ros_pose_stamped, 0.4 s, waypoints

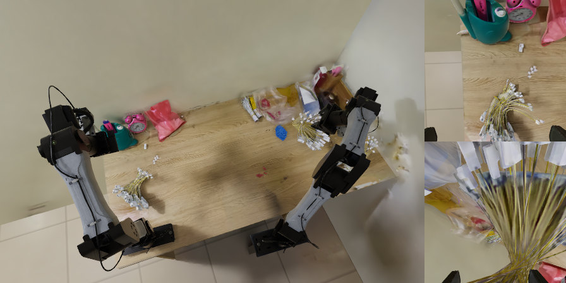R 429 -424 172, 45 33 -83, -82 51 -24, 57. L 252 367 304, 42 10 -90, 27 -96 2, 92. Camera -93 4 992, 46 0 -89, -1 -100 0
right_pose: {position: {x: 0.4295, y: -0.4239, z: 0.1717}, orientation: {x: -0.494, y: 0.820, z: 0.027, w: 0.290}}
right_gripper: {position: 0.0570}
left_pose: {position: {x: 0.2518, y: 0.3667, z: 0.3037}, orientation: {x: -0.965, y: -0.135, z: -0.223, w: 0.023}}
left_gripper: {position: 0.0922}

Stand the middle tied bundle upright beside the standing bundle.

right_pose: {position: {x: 0.4362, y: -0.4464, z: 0.1294}, orientation: {x: -0.485, y: 0.833, z: 0.033, w: 0.264}}
right_gripper: {position: 0.0176}
left_pose: {position: {x: 0.2519, y: 0.3667, z: 0.3037}, orientation: {x: -0.965, y: -0.134, z: -0.223, w: 0.023}}
